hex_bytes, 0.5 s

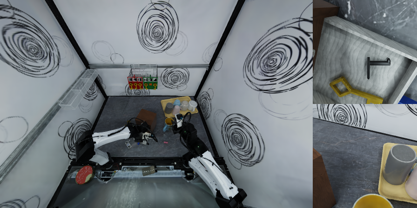R 136 631 363, -37 31 88, 92 0 39, 30. L -118 801 305, 9 97 24, -4 24 -97, 17. Camera 892, 1 77 64, 100 -1 0

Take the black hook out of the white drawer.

800800800800800800AFD7FB80892A8048067FBD45
